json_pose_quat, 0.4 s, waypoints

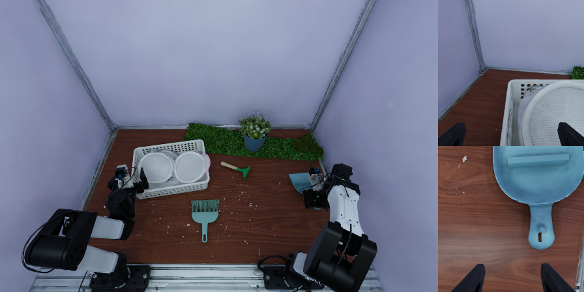R 245 -414 99, 31 -1 -95, 3 -100 2, 60. L 347 323 146, 97 22 -6, 22 -97 -3, 93. Camera -129 -53 884, 64 1 -77, 1 -100 -1
{"right": {"position": [0.245, -0.414, 0.099], "rotation": [0.006, 0.988, 0.018, 0.155], "gripper": 0.060}, "left": {"position": [0.347, 0.323, 0.146], "rotation": [0.086, -0.724, -0.072, -0.680], "gripper": 0.093}}

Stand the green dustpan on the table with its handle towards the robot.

{"right": {"position": [0.263, -0.460, 0.109], "rotation": [-0.013, 0.984, 0.053, 0.168]}}
